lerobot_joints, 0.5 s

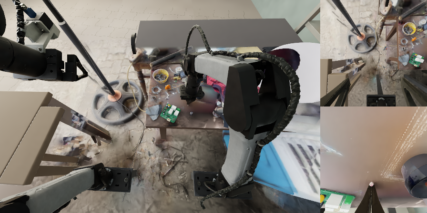R joints 16 124 91 -65 -2 16, 356 -124 15, -14 0 -99, -2 -100 0, 2. L joints 12 78 99 -83 6 11, 282 273 308, 49 0 -87, -1 -100 -1, 93. Camera 54 -11 559, 45 5 -89, 4 -100 -4
{"right_j1.pos": 16.0, "right_j2.pos": 123.6, "right_j3.pos": 90.9, "right_j4.pos": -65.1, "right_j5.pos": -2.0, "right_j6.pos": 16.5, "right_grip.pos": 3, "left_j1.pos": 12.0, "left_j2.pos": 77.6, "left_j3.pos": 99.0, "left_j4.pos": -82.8, "left_j5.pos": 5.7, "left_j6.pos": 11.0, "left_grip.pos": 100}

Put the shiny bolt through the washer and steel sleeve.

{"right_j1.pos": 19.7, "right_j2.pos": 102.2, "right_j3.pos": 72.4, "right_j4.pos": -49.4, "right_j5.pos": 4.0, "right_j6.pos": 24.1, "right_grip.pos": 0, "left_j1.pos": 12.0, "left_j2.pos": 77.6, "left_j3.pos": 99.0, "left_j4.pos": -82.8, "left_j5.pos": 5.7, "left_j6.pos": 11.0, "left_grip.pos": 100}
